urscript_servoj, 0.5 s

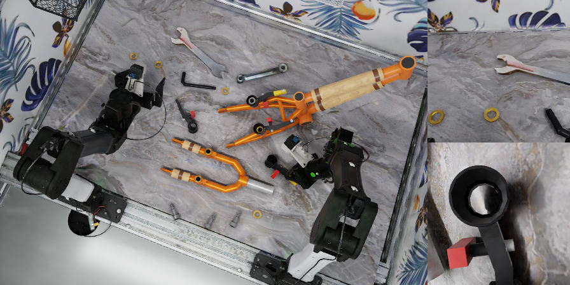R joints 0 111 66 -59 -30 -61, 282 -222 18, -20 51 -84, 79 -42 -45, 11. L joints -7 89 22 48 -7 0, 395 278 100, 94 1 -33, 0 -100 -3, 94. Camera 15 -73 1181, 23 8 -97, 35 -94 0
servoj([-0.0068, 1.9305, 1.1601, -1.0265, -0.5232, -1.0630]) # right
rq_move(224) # right
servoj([-0.1169, 1.5497, 0.3921, 0.8327, -0.1254, -0.0018]) # left
rq_move(1) # left

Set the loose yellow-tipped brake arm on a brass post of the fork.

servoj([0.0581, 1.8024, 1.2125, -1.1318, -0.5187, -1.0369]) # right
rq_move(255) # right
